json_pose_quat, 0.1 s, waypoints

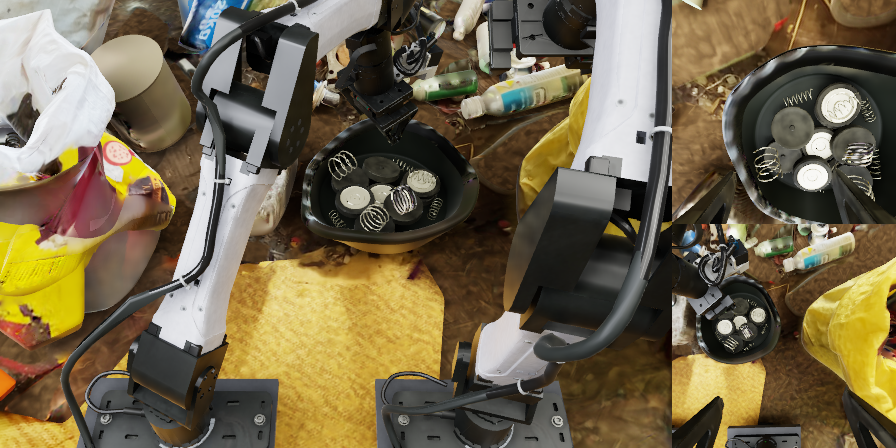R 272 -217 362, 47 -1 -88, 1 -100 1, 92. L 440 -68 128, 12 -15 -98, -82 -58 -2, 74. Camera -250 -2 754, 62 0 -79, 0 -100 1
{"right": {"position": [0.272, -0.217, 0.362], "rotation": [0.005, 0.970, 0.007, 0.241], "gripper": 0.092}, "left": {"position": [0.440, -0.068, 0.128], "rotation": [0.037, 0.883, -0.459, 0.088], "gripper": 0.074}}

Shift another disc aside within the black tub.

{"left": {"position": [0.436, -0.075, 0.102], "rotation": [0.040, 0.877, -0.474, 0.067], "gripper": 0.073}}
